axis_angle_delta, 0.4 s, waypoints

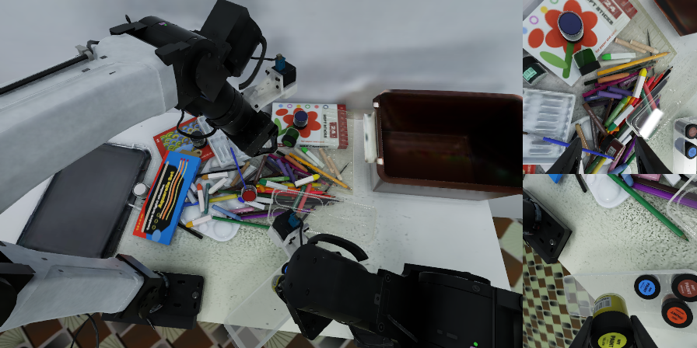R 35 -21 115, 2 50 -87, 57 -72 -40, 34. L 281 38 142, 10 -39 -91, -72 -66 21, 49. Camera 50 2 557, 36 8 -93, 8 -100 -5

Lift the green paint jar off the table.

right position: -1.8 -1.6 -3.2; rotation: -0.68 -0.31 0.66 21.2; gripper: 2.3
left position: 6.7 -4.8 -5.6; rotation: 0.44 -0.08 0.90 27.5; gripper: 5.0
